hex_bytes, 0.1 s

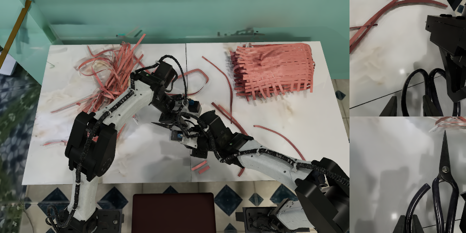R 34 825 229, -63 74 22, 15 -17 97, 8. L 41 804 298, 64 72 -27, -30 -8 -95, 30. Camera 888, 0 93 36, 100 0 0

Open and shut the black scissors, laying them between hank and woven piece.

800800800800800800FFF7FD7F6823800800800AE4
